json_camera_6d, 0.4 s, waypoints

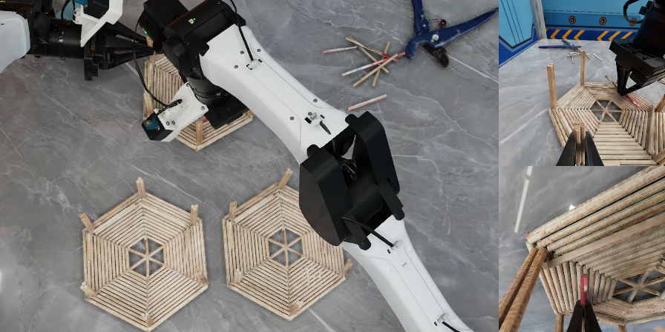R -39 -91 942, 11 22 97, -52 -82 24, 4. L -157 -182 937, 97 7 22, 2 93 -37, 9. Camera 875, 5 -35 -94
{"right": {"position": [-0.039, -0.091, 0.942], "rotation": [-0.847, 0.531, -0.028, -0.521, -0.818, 0.245], "gripper": 0.004}, "left": {"position": [-0.157, -0.182, 0.937], "rotation": [0.227, -0.368, -0.902, 0.019, 0.928, -0.373], "gripper": 0.009}}

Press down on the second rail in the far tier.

{"right": {"position": [-0.039, -0.099, 0.914], "rotation": [-0.848, 0.528, -0.048, -0.525, -0.824, 0.211], "gripper": 0.001}, "left": {"position": [-0.157, -0.182, 0.937], "rotation": [0.227, -0.368, -0.902, 0.019, 0.927, -0.373], "gripper": 0.006}}
